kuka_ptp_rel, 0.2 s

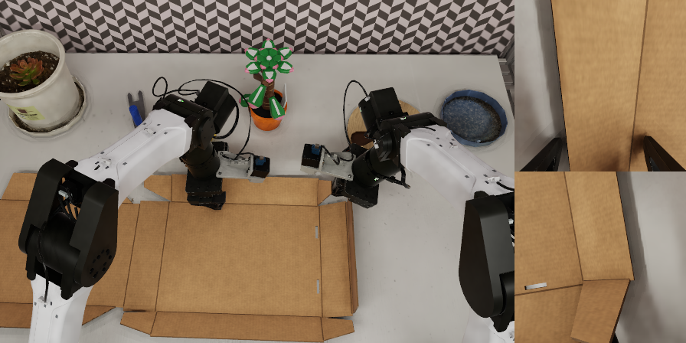R joints 13 115 82 -48 -22 -63, 378 -149 40, 4 40 -91, 98 -20 -4, 0. L joints -26 131 104 -59 8 64, 394 79 16, -2 -16 -99, -100 2 2, 72. Camera -1 -5 851, 46 1 -89, 1 -100 0

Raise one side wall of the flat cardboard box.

R: PTP_REL {A1 1.29, A2 -0.16, A3 0.76, A4 -0.05, A5 0.29, A6 1.59}
L: GRIP(71.7)
